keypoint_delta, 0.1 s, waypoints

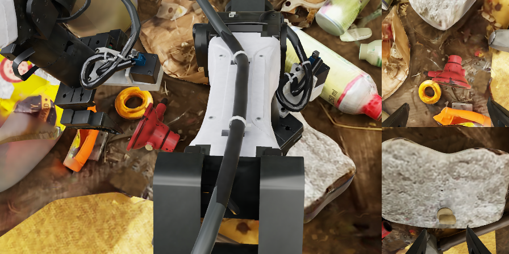R 28 673 330, 13 99 1, 66 -8 -75, 46. L -166 655 412, 43 90 1, -21 11 -97, 92. Camera 781, -9 87 48, 99 10 0

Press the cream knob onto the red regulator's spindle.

R515485519473498492472507503 L497533511479502491524496475
